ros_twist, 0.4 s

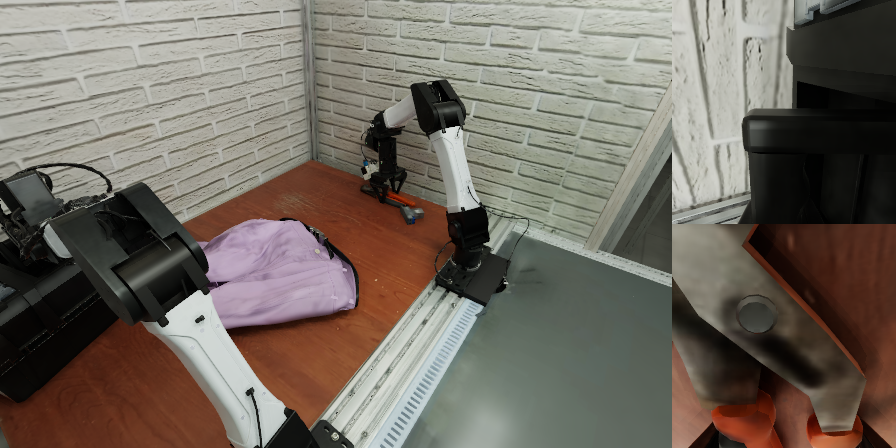R 332 -486 14, -15 2 -99, -16 -99 0, 67. L 630 365 213, 92 12 -37, -36 -11 -93, 21. Camera -159 406 606, 51 -63 -58, -78 -63 0

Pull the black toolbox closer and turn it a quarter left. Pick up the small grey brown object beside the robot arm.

right_twist: {linear: {x: 0.000, y: 0.000, z: 0.000}, angular: {x: 0.00, y: 0.00, z: 0.00}}
right_gripper: {position: 0.027}
left_twist: {linear: {x: -0.112, y: 0.006, z: 0.000}, angular: {x: 0.01, y: 0.01, z: 0.53}}
left_gripper: {position: 0.000}
